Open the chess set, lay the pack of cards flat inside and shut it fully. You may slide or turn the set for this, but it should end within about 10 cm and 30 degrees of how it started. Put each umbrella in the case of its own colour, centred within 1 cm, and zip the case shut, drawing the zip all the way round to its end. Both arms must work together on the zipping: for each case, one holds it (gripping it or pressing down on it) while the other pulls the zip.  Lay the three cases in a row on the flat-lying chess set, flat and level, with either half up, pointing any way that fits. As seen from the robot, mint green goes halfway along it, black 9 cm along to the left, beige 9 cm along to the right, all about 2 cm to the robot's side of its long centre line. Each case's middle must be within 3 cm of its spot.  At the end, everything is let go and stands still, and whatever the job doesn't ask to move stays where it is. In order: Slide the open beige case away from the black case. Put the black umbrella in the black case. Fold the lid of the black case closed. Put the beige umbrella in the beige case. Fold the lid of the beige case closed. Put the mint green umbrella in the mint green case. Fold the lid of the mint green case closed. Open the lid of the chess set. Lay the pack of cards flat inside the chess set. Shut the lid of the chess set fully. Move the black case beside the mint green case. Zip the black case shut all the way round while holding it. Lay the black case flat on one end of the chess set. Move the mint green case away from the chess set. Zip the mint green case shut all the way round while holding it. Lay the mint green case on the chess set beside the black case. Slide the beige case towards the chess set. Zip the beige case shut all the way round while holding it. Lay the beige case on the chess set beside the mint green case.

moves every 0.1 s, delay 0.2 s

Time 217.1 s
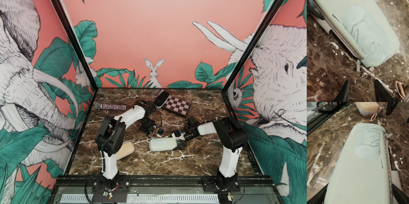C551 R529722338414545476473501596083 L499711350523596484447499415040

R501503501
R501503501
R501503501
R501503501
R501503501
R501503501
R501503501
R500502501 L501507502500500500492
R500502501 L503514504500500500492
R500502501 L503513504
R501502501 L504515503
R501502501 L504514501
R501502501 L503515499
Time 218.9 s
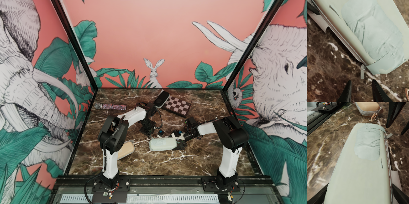C551 R528722338414546476473501596083 L499718352523596485447499415032

L503512496
L503509497
L503506497
L503505496
L502505496
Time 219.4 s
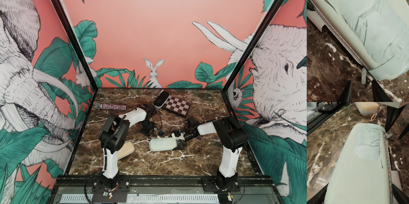C551 R528722338414546476473501596083 L500720352524596485447500415032

L502505496
L502505495
L502505495
L502505495
L502505495
L502505495
L501504496
L500502498
hold
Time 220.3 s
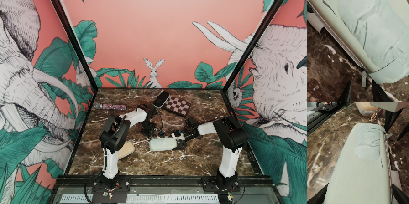C551 R528722338414546476473501596083 L500721351523596484447499415032

hold
L500501500500499500468
L500501500500499500468
L500500500500500500487
hold
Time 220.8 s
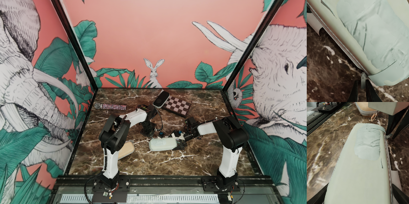C551 R528722338414546476473501596083 L500722350523596484447499415004

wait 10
L495499501501492500505
L491498501501485500500
L486498498501478500500
L484498496500474500500
L483498494500472500500
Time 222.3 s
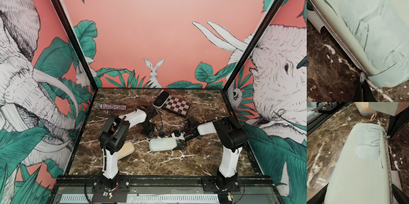C551 R528722339414546476473501596083 L499722350525596487455500411004

L484498493500471500500
L486498491500470500500
L487498491500470500500
L489498489500470500500
L491498488499469500500
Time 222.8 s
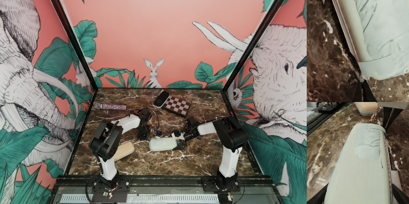C551 R528722339414546476473501596083 L493722346527596496488499401004

L493498487499469500500
L493498488498468500500
L494498486498468500500
L495498484497468500500
L496499481497470500500
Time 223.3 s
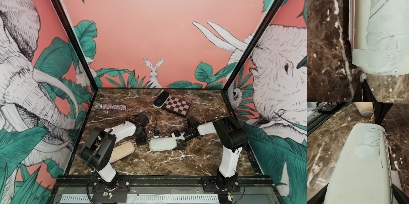C551 R528722339414546476474501596083 L491722341528596504522498403004

R501502500 L497499479496472499500
R501502500 L499499477495474498500
L500499476495476498500
L501499477495474498500
L503499478495471498500
